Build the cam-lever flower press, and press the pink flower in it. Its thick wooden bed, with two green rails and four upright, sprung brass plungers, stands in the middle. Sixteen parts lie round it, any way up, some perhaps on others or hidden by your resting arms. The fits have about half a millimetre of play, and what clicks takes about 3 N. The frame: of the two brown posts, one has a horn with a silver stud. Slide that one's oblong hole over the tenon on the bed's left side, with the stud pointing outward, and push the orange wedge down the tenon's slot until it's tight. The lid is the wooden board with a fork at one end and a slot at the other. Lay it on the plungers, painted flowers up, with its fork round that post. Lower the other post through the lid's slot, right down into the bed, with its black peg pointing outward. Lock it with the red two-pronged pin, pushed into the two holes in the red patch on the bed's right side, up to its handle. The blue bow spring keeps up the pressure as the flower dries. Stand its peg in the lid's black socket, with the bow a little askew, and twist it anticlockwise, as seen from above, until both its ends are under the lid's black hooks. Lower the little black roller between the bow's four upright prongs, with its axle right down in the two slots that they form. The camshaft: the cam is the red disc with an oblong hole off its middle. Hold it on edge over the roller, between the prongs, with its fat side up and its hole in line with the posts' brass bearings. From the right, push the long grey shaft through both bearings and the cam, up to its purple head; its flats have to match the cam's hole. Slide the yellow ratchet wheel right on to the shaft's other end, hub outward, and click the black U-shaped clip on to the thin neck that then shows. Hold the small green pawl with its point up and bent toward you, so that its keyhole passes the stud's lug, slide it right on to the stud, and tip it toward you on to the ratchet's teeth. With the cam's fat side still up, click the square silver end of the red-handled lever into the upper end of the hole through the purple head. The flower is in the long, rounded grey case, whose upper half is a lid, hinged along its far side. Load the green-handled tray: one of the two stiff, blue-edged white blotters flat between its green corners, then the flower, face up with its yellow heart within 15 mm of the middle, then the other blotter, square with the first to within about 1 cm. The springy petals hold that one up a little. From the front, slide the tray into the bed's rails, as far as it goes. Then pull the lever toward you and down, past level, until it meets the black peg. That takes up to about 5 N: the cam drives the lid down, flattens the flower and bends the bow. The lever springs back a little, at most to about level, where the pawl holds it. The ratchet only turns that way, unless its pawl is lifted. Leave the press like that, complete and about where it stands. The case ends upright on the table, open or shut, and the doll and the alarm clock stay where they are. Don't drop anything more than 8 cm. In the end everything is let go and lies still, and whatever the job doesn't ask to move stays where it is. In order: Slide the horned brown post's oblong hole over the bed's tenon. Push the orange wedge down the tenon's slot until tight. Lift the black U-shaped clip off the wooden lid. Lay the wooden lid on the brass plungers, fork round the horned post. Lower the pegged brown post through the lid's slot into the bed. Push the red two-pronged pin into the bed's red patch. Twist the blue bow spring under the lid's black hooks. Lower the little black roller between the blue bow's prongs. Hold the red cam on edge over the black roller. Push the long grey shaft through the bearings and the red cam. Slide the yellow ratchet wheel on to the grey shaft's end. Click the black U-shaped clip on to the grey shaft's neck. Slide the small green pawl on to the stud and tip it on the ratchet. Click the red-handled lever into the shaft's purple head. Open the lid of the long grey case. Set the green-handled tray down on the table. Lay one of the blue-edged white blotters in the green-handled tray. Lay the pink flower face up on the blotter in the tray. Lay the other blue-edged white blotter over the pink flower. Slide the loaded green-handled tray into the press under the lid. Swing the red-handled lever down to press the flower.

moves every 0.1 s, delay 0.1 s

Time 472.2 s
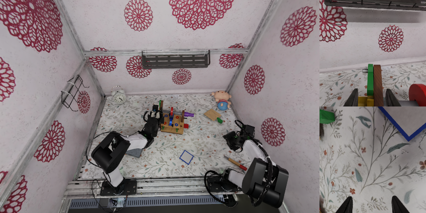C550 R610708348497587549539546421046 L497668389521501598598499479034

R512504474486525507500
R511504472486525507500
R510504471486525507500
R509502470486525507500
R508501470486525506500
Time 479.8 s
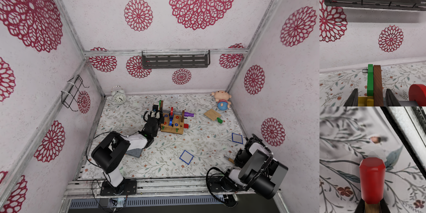C550 R620722314504600497439500420014 L497668389521501598598499479034

hold
R500487501500499501490
R500474503499498501490
R507460517500492498490
R513452530501486496490
R515452540500480495490
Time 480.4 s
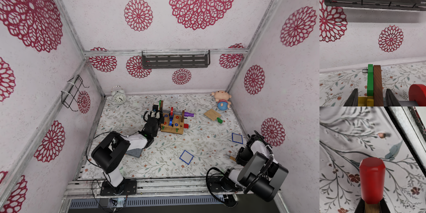C550 R622712319508600499444503417014 L497668389521501598598499479034

R515454543498477495490
R511457546497475494490
R509456548498474493490
R505457549499473493490
R503457550499473493490
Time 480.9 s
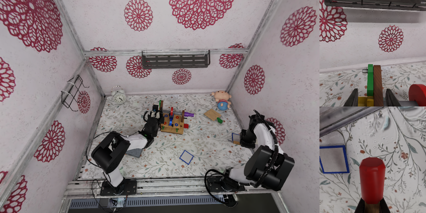C550 R627693340517598505472509404014 L497668389521501598598499479034

R499458550499473492490
R495459551499473491490
R490460550499474491490
R488461549499474491490
R484463547499474490490
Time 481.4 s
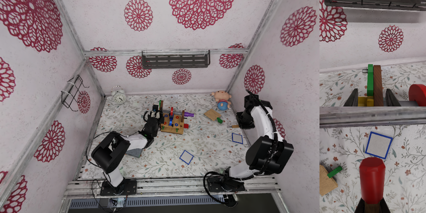C550 R623676362524596515507513401014 L497668389521501598598499479034

R480464545499474490490
R478470539499476490490
R478475534499478491490
R481481528499481492490
R479484528499482492490
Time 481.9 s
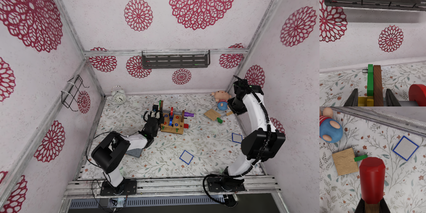C550 R612663377528593524537512408014 L497668389521501598598499479034

R476484529500482492490
R475486528501482492490
R472487527502482492490
R471488526502482492490
R471488527502483492490
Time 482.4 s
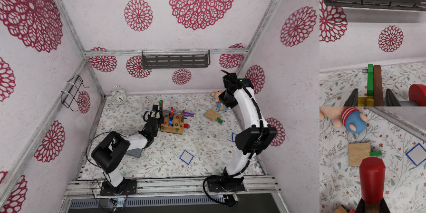C550 R600658386530590532558510419014 L497668389521501598598499479034

R467490526503483492490
R465492525503483492490
R464493523503483492490
R462493524504484492490
R461495522504484492490
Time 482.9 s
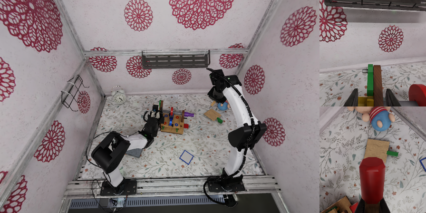C550 R585654393529587541575506434014 L497668389521501598598499479034

R460496521504484492490
R471496517504488494490
R471496517505489494490
R468496517506488494490
R459495520507486494490
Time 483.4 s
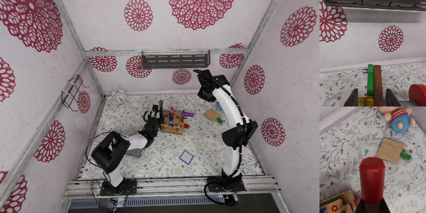C550 R571654396528584547585501448014 L497668389521501598598499479034

R464496519507488495490
R464497519508488496490
R464498519508488495490
R459500520509486495490
R464502518507488496490
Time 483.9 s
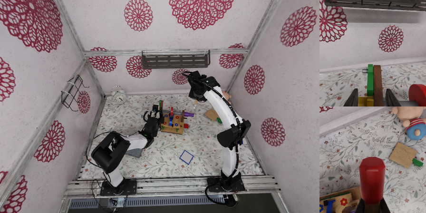C550 R556653398523579556593498463014 L497668389521501598598499479034

R470510522508488497490
R478516525509488498490
R481517526510489498490
R488503523513491502490
R491488521516493505490
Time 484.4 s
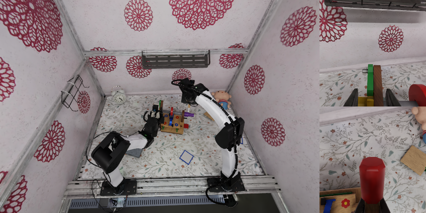C550 R548667401521579558597491476014 L497668389521501598598499479034

R495483517515494506490
R496484515513495505490
R494488513510496505490
R493489509509497505490
R492489506508497505490
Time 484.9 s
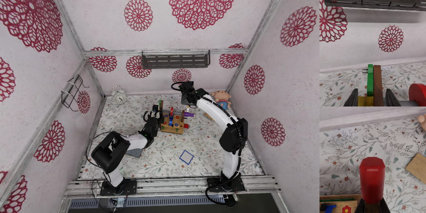C550 R547668402517574565598494480014 L497668389521501598598499479034

R493489504507497504490
R493492502506497504490
R494492503505498503490
R494492503504498503490
R494492503504498503490
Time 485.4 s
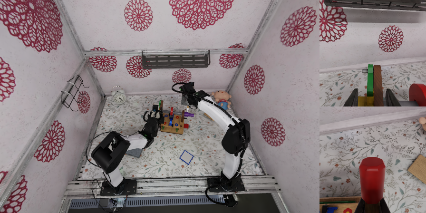C550 R548668402516572567598497480014 L497668389521501598598499479034

R494492503504498503490
R494492503503498502490
R494492503503498502490
R494492503503498502490
R495492503503498502490
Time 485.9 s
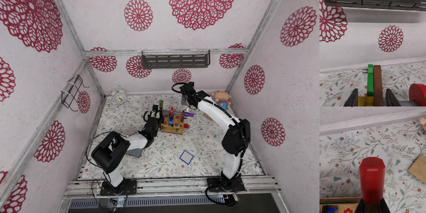C550 R547668402516572568598497481014 L497668389521501598598499479034

R496493503503498502490
R498493503502499502490
R500495502
R501498501
R501498501
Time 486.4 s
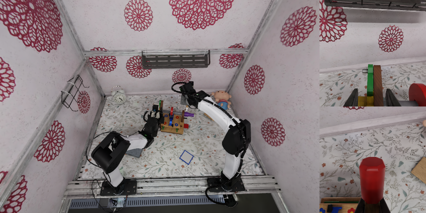C550 R546666403513571569598499482014 L497668389521501598598499479034

R502498501
R502498501
R502499501
hold
R502501503497500500490
R502503505494500501490
R502504504494500501490
R503516505490501500490
R503531503485500498490
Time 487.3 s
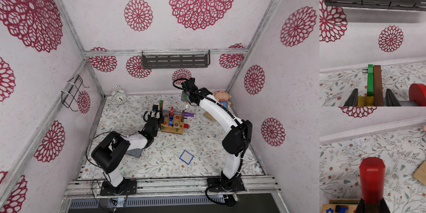C550 R546660404510570571598504483014 L497668389521501598598499479034

R502532502486500498490
R504531501486501498490
R504529501485501499490
R503524503488501499490
R503525500489501499490
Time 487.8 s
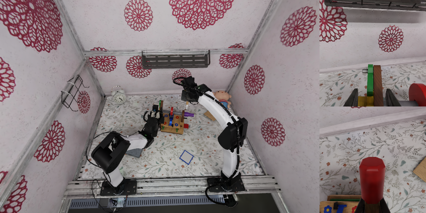C550 R546662407508577564599503483014 L497668389521501598598499479034

R503526496490501498490
R502523497492501498490
R501522500494501498490
R501521501494501498490
R501519500495501498490
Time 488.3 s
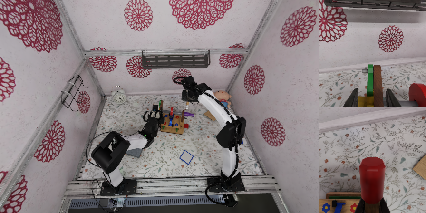C550 R546666406509580560599501484014 L497668389521501598598499479034

R502513500496501499490
R502504499
R501499500
hold
R499498500
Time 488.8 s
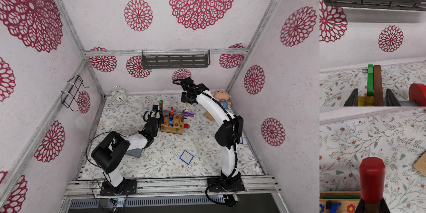C550 R547669406511582556598499483014 L497668389521501598598499479034

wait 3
R501499501
R502500501501501499490
R500501499
R498502497
R498503496
R500504495
R500504494
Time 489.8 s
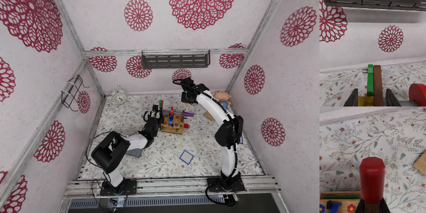C550 R547671405511582556598499481014 L497668389521501598598499479034

R499501494
R498497493
R498495491
R498494490
R498492491
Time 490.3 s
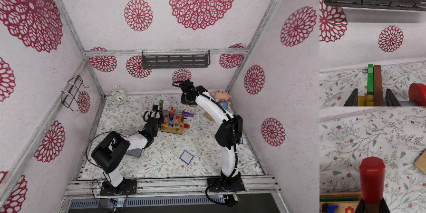C550 R547674405513582555598498480014 L497668389521501598598499479034

R499490492
R499489493
R499489493
R499490494
R499493494
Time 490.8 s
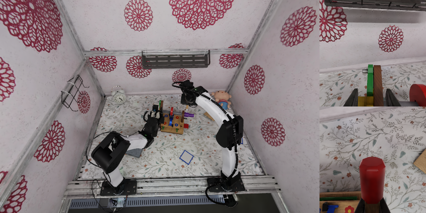C550 R547672404512581557598499480014 L497668389521501598598499479034

R499499495
R500504498
R501507499
R501507500
R501507500
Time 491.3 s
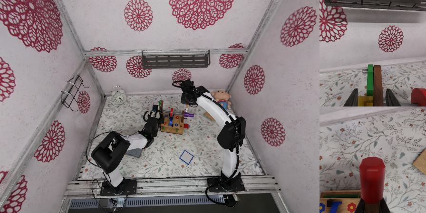C550 R546669403512580559598500481014 L497668389521501598598499479034

R501507500
R501507500
R501506500
R501506500
R501506500
R501506500
R501506500
R501506500
R500506500
R500505499
R499503499
R499502499
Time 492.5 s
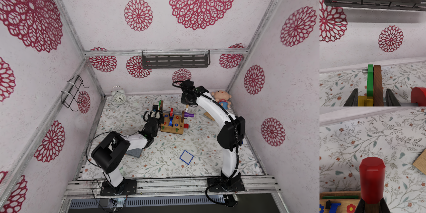C550 R547670404512580558598499480014 L497668389521501598598499479034

R499501498
R499501498
R499501498
R499499497502499499490
R499496496506499498490
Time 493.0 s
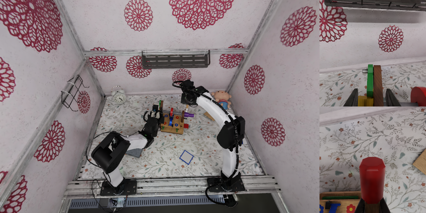C550 R547671404512580558598499480014 L497668389521501598598499479034

R498492494509499498490
R496480492512499499490
R495461499520499500490
R497448508526501502490
R499446510528502502490
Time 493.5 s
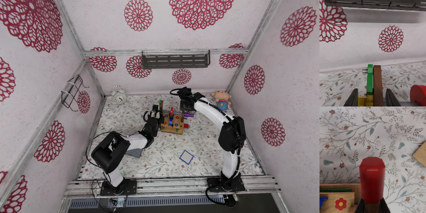C550 R547680398516581557598492483014 L497668389521501598598499479034

R499446509527502502490
R499445508527502502490
R498444508527502502490
R498443507527502502490
R498442506527502502490
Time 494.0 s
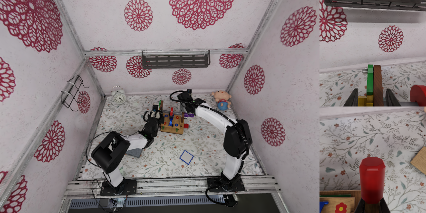C550 R546678397519571568598492482014 L497668389521501598598499479034

R498441505528501502490
R498440504528502502490
R498439503528502502490
R498438503528502502490
R499440504525502504490
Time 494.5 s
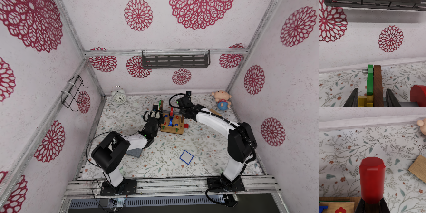C550 R546677396520560577598491481014 L497668389521501598598499479034

R499441504522502505490
R499443505519502505490
R499444505518502506490
R499447503516502506490
R498451503515502506490
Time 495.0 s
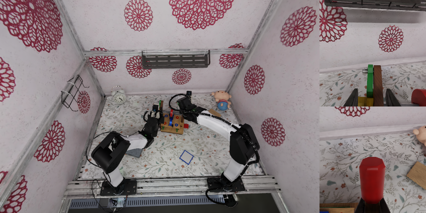C550 R546673397521554581598492480014 L497668389521501598598499479034

R498456502513501505490
R498460503512501505490
R497468504510501505490
R496480504506500504490
R497497505
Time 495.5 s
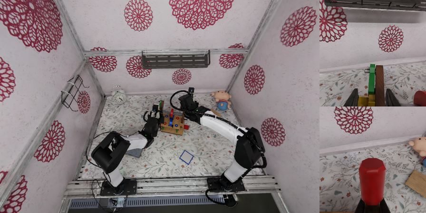C550 R545657396518543589598501480014 L497668389521501598598499479034

R503518505496501498490
R504525504494501497490
R503524503494501497490
R502521502495500497490
R503515500496500498490
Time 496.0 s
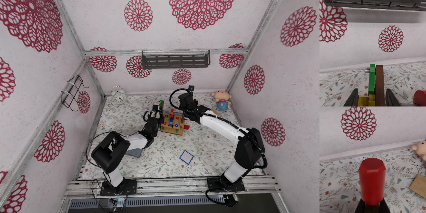C550 R544659397518543588598500480014 L497668389521501598598499479034

R503509499
R501505499
R500503499
R499503499
R500502499
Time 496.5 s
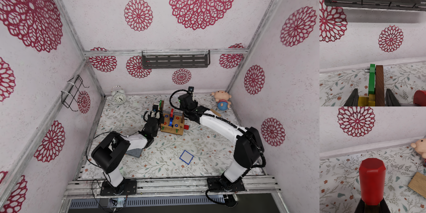C550 R545661397519545587598499480014 L497668389521501598598499479034

hold
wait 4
R499499499
R497500497
R497501496
R498502495
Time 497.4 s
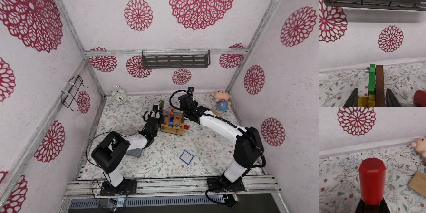C550 R545662397519546587598498480014 L497668389521501598598499479034

R500501496
R500499496
R500498495
R500499494
R499496495
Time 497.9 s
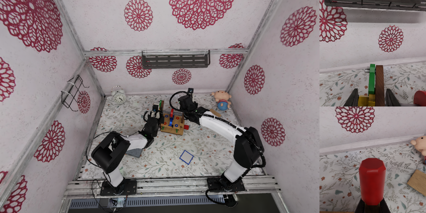C550 R546665396520547586598497480014 L497668389521501598598499479034

R498493496502501502490
R498492496502501502490
R498492496502501502490
R498492496502500502490
R498492496
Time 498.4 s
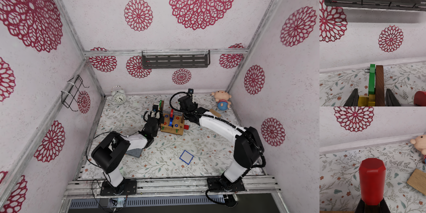C550 R546665396520547586598497479014 L497668389521501598598499479034

R498493496
R498494497
R499497498
hold
hold
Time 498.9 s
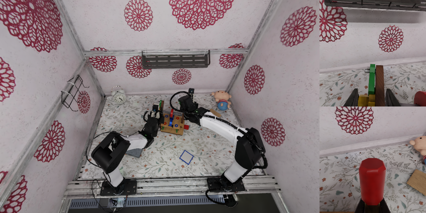C550 R546663395520545587598499479014 L497668389521501598598499479034

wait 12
R499500497503500499490
R498498495507501498490
R498497493510501497490
R497497493510501496490
R498496492510501496490
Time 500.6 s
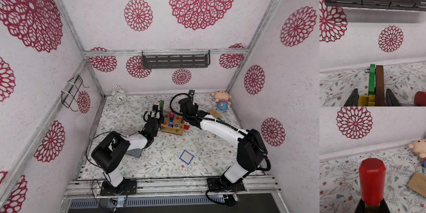C550 R546662393521537591597500477014 L497668389521501598598499479034

R498496492510501495490
R498496492510501495490
R497496492511501495490
R497496491511501495490
R497496491511501494490
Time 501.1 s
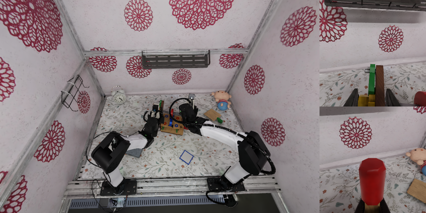C550 R545661391523523595597501476014 L497668389521501598598499479034

R497495491511501494490
R497495491511502494490
R497494491511502494490
R498494491511502495490
R498494491511503495490
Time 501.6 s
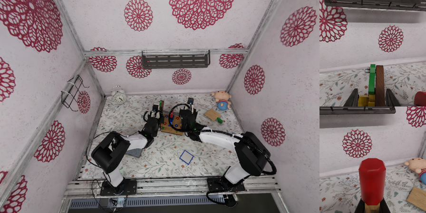C550 R544659387523508597597500477014 L497668389521501598598499479034

R501495493512504496490
R502496495512504496490
R504497496513505497490
R505498499509505498490
R506498501506505499490
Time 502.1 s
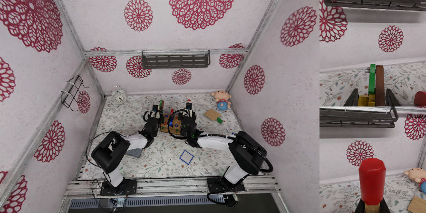C550 R542658383522495597598498478014 L497668389521501598598499479034

R506498502504505500490
R507500503503505501490
R507503504501505501490
R507505504501505500490
R506504504500504500490
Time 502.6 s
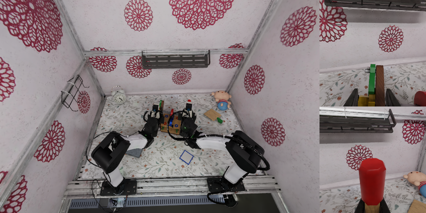C550 R542657383524492597597498476014 L497668389521501598598499479034

R505501503
R503498501
R502498501
R501498501
R501498501
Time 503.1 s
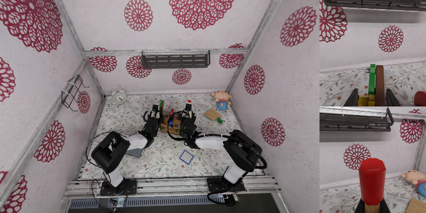C550 R543658383525492596597498474014 L497668389521501598598499479034

R500498501
R499498501
R499498501
R499498501
R499498501
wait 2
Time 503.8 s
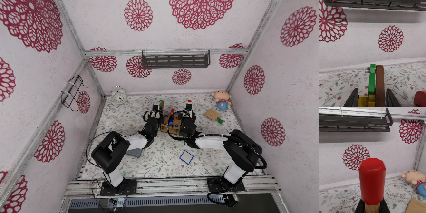C550 R543658384526492596597499474014 L497668389521501598598499479034

hold
hold
hold
hold
hold
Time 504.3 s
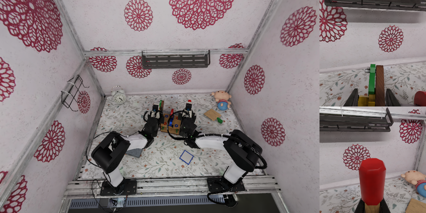C550 R543658384526492596597498474014 L497668389521501598598499479034

R499501498
R498502496
R498503495
R498503495
R499504494
R498505493
R498506493
R498508492
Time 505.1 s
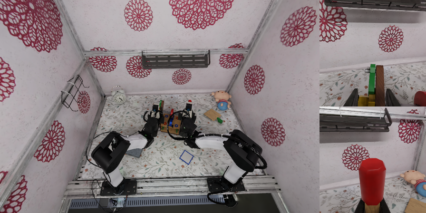C550 R543657383527492596596499473014 L497668389521501598598499479034

R499509492
R499510492
R499509493
R499508494
R499508494
